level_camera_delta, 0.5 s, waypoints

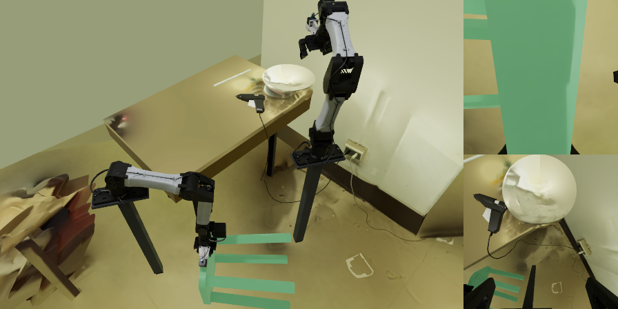R 309 606 1147, -9 87 48, 98 -2 22, 95. L -175 1363 662, -2 99 -17, -100 -1 7, 31. Camera 1610, -3 72 70, 100 4 0

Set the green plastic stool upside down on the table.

L504435494505494491469
